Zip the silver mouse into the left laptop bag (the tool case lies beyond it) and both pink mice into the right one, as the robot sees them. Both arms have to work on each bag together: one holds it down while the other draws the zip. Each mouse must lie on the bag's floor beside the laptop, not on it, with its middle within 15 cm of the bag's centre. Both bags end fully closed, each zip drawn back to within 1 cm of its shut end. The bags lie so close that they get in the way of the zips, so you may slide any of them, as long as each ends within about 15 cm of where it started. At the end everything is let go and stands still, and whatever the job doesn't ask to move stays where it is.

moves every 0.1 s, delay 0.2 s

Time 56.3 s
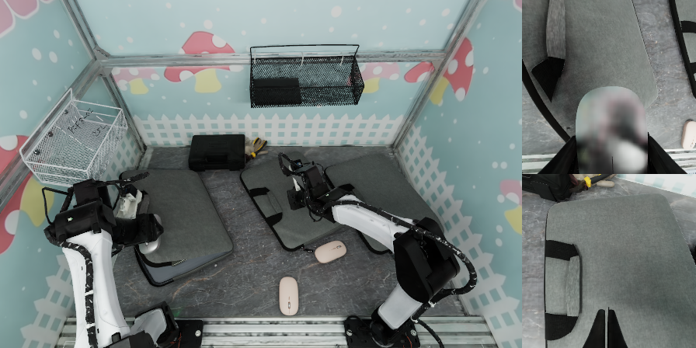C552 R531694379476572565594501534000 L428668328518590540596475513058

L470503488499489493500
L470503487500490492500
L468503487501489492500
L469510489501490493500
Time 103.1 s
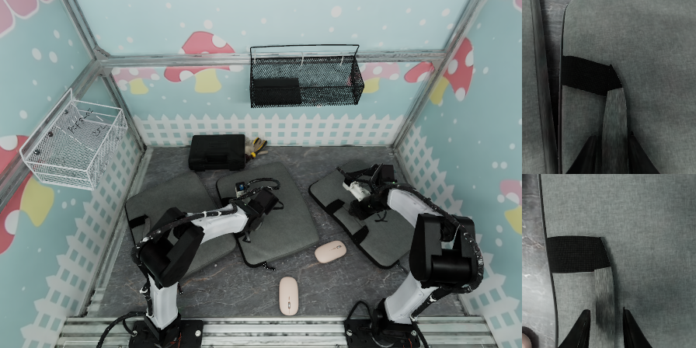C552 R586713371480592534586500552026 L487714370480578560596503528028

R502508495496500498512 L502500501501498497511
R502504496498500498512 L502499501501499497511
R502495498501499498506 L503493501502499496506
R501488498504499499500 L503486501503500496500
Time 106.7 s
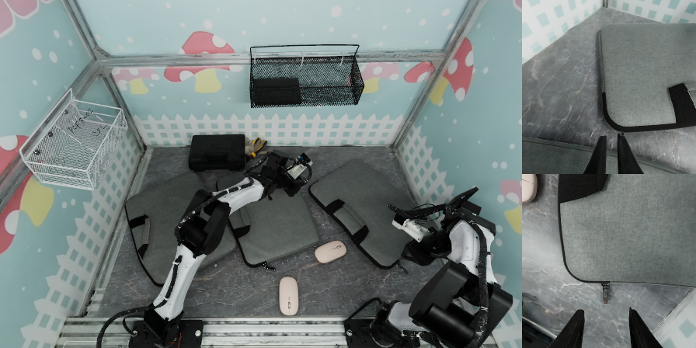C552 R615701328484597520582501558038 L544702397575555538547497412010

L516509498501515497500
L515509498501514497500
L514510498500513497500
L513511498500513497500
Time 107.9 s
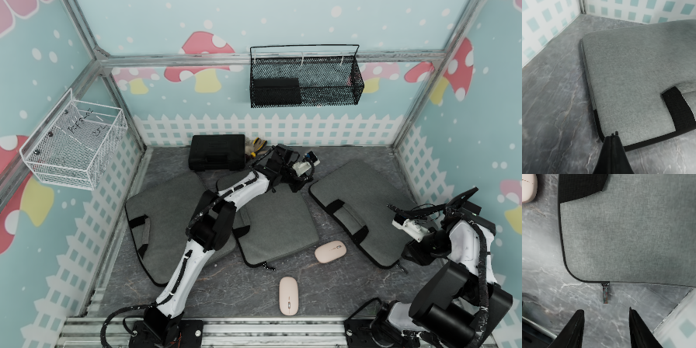C552 R615701328484597520582501558038 L550703399580553527532499405000

L505505497500505497500
L504498498501503498500
L503494500502502498500
L501493501
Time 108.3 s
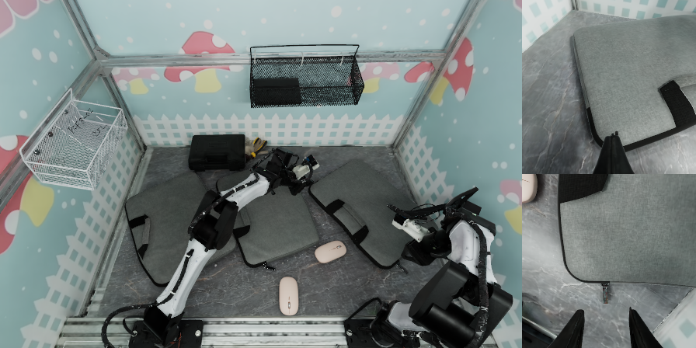C552 R615701328484597520582501558038 L551707398582553523529497404000

L501495501
L500497501
L500497501
L499498501
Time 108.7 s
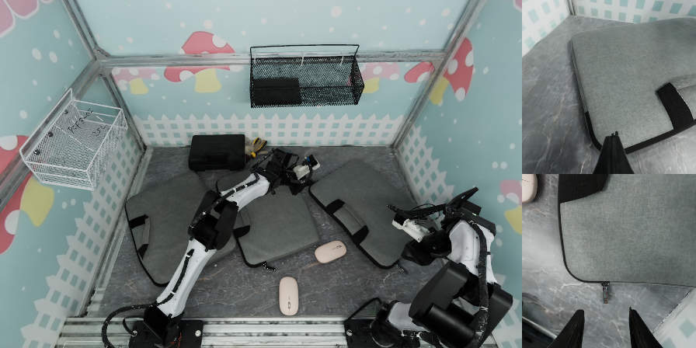C552 R615701328484597520582501558038 L552706398583551522526498404000

hold
hold
hold
R493501502501508499500
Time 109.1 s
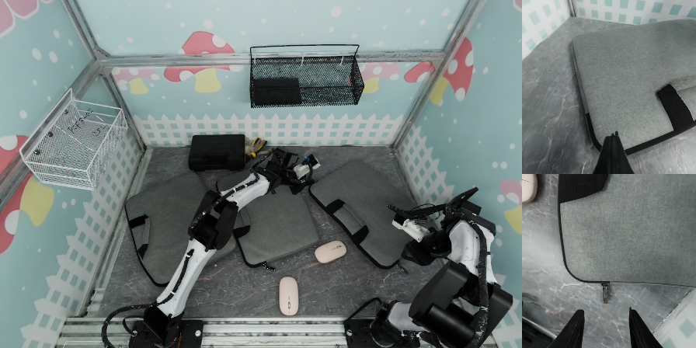C552 R615701328484597520582501558038 L552705398584550522526498404000

R486501504501517499500
R481501506501523499505
R482501509501527499505
R484502510501530499506
R485503509501532498500
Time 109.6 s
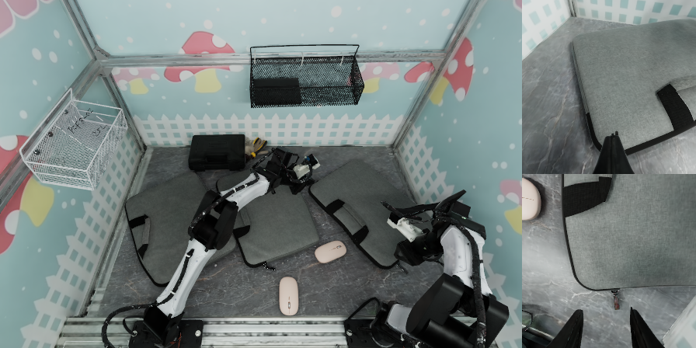C552 R609702328487596523588501547041 L552705398584550522526498404000

R486502510501533498506
R487501510502533498505
R489500511502534498506
R489501511502535497500
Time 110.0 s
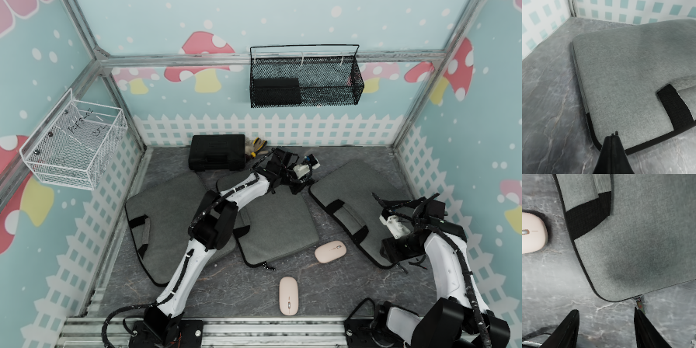C552 R601703329492596525597502524048 L552705398584550522526498404000

R489500512503535497506
R488501512503535497500
R489500512504535496506
R489500512504535496500
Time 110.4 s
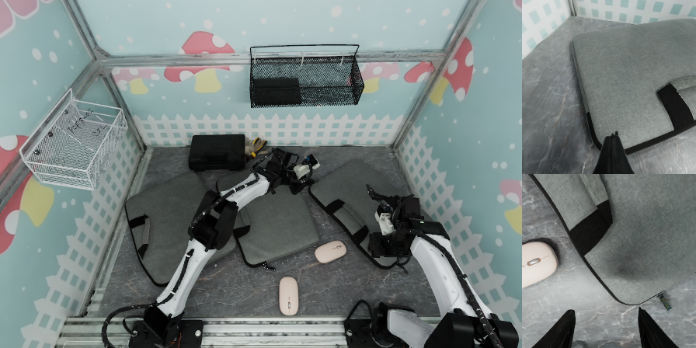C552 R593703331499597526600501497055 L552705398583551522527498404000

R489500513504535496506
R489499514505535496500
R488496516506535496506
R487492518508534496500
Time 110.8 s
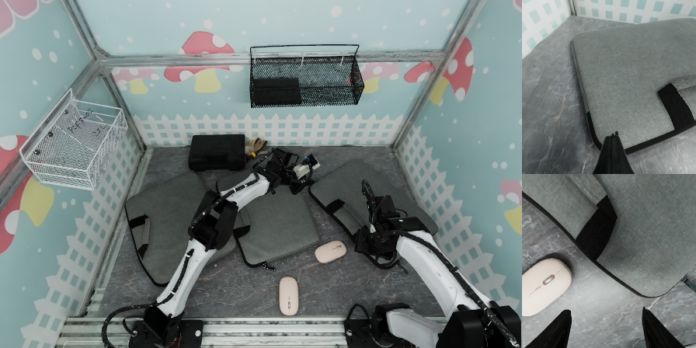C552 R587705331507597523596500473062 L552705398583551522527498404000

R487492518508534496506
R487493516507534496500
R486494515506535495506
R486494514506535495500
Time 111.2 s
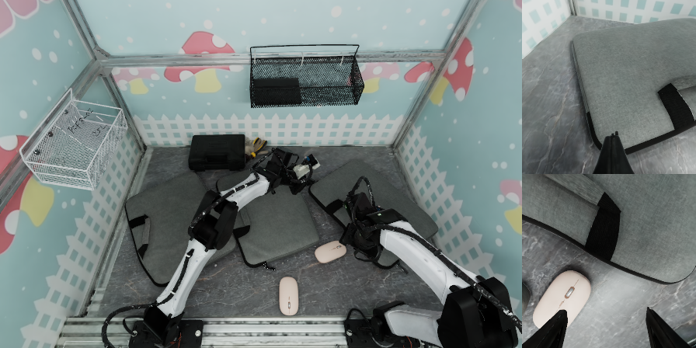C552 R580706334514597522585499447069 L552705398583551522527498404000

R487494512506534495506
R490494510506531495500
R494494508505525495500
R496495508504519495500
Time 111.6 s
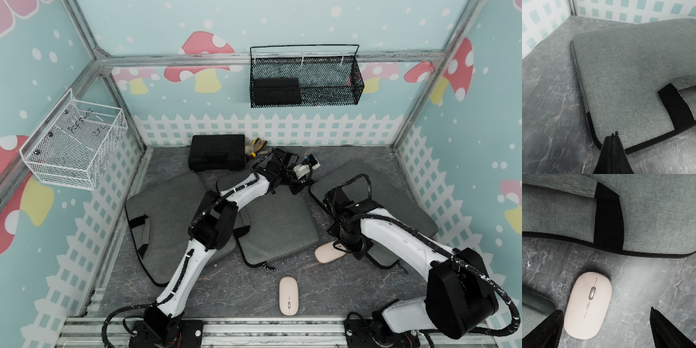C552 R572706337522596516562499422077 L552705398583551522527498404000

R498495507504514494500
R498495508503510494500
R497495508503508494500
R497495509503507494500
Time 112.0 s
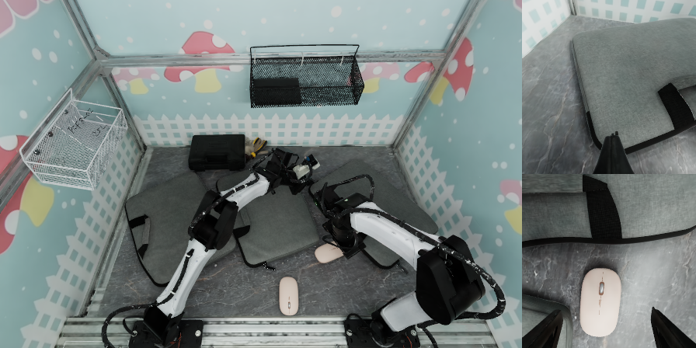C552 R568707338525596513546500411078 L552706398583551522527498404000

R498496508503506494500
R501496507502504494500
R503495506502503494500
R504495506502501494500
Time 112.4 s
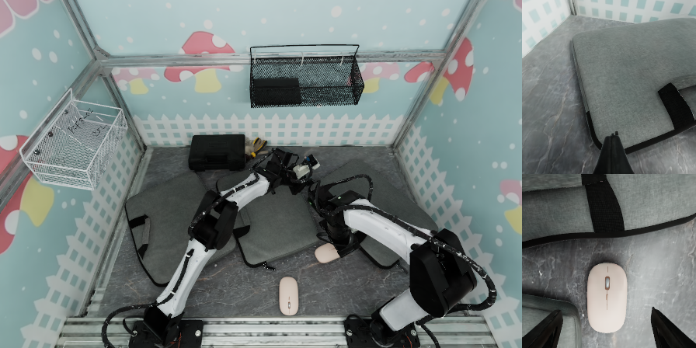C552 R566707339526596512540501408078 L552706398583551522527498404000

R505495506502500494500
R505496506502499494500
R505496506502499494500
R504496505502499495500
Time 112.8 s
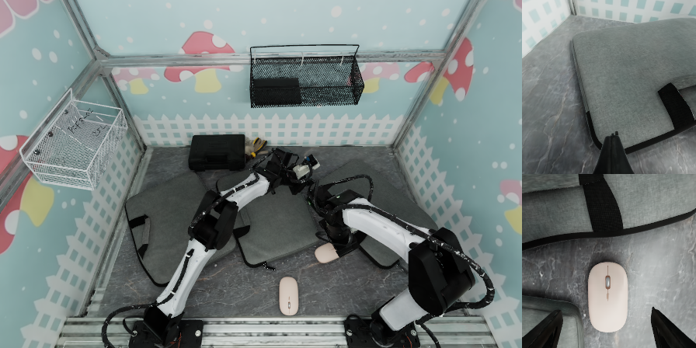C552 R565706339527596511538501408078 L552706398583551522527498404000

R503497503501500497500
R502498501
hold
hold
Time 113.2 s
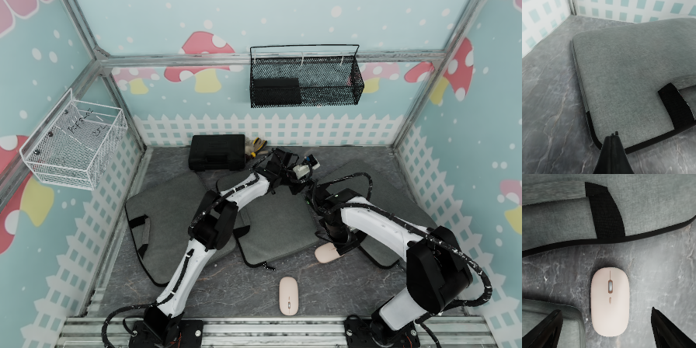C552 R566705340530594513539500408078 L552706398583551522527498404000

hold
hold
R499516500
R499531500502500502500
R499541500503501502500
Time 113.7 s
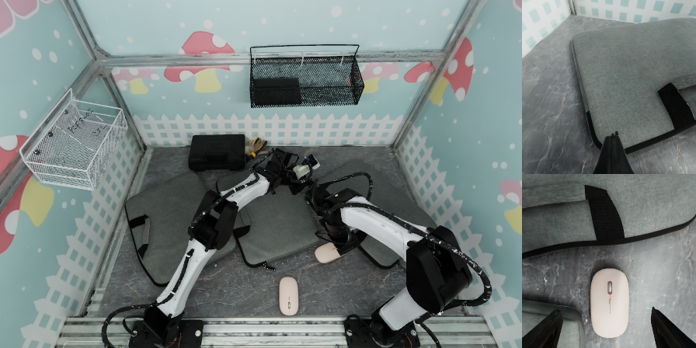C552 R567705340531594513538500408078 L552706398583551522527498404000

R499541500502501502500
R495534505503500503500
R496530505502500502500
R498528502
